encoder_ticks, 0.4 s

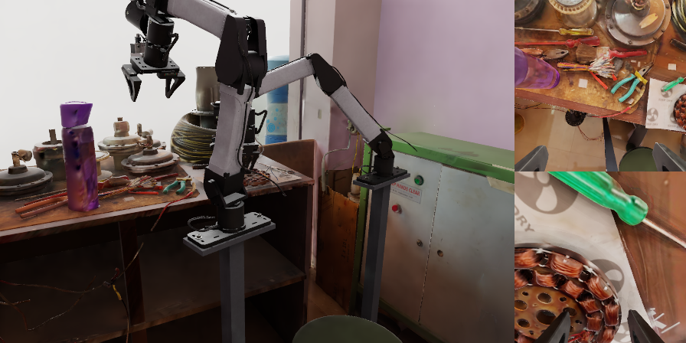R joints 50 131 110 -68 1 -10, 287 31 33, 0 0 -100, 86 -51 0, 53. L joints 11 76 98 -85 6 11, 270 352 295, 44 0 -90, -1 -100 0, 92. Camera -695 824 413, 73 -62 -30, -65 -76 0
2616,3542,3305,1269,2054,1939,53,2179,2917,3163,1078,2117,2171,92

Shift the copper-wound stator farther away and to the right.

2617,3549,3308,1266,2057,1941,13,2179,2917,3163,1078,2117,2171,92
